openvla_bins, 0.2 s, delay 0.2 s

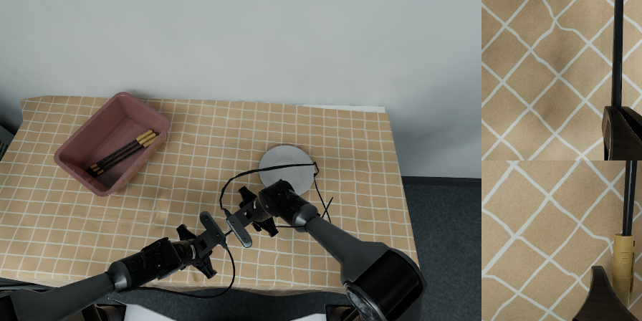R 27 155 823, -21 35 91, -59 -79 17, 35. L -87 231 789, 29 18 94, 59 74 -32, 5. Camera 874, 0 -41 -91

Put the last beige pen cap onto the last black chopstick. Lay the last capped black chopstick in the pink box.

147 111 126 126 125 128 192 128 124 120 133 135 125 0
